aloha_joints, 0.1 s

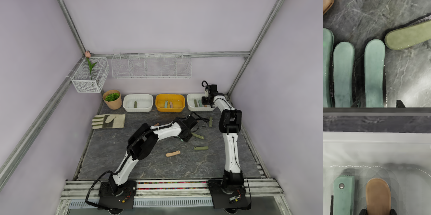R joints -2 151 132 -38 -1 -1, 635 -323 28, 55 -1 -83, -2 -100 0, 23. L joints -55 127 96 -37 -5 -8, 307 -104 39, 28 -26 -92, -71 -70 -1, 35. Camera -124 70 875, 64 -1 -77, -2 -100 1
[-0.955, 2.209, 1.682, -0.642, -0.087, -0.138, 0.38, -0.034, 2.632, 2.305, -0.662, -0.010, -0.017, 0.24]

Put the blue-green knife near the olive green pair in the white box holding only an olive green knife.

[-0.954, 2.160, 1.683, -0.660, -0.086, -0.139, 0.39, -0.034, 2.632, 2.305, -0.662, -0.010, -0.017, 0.00]
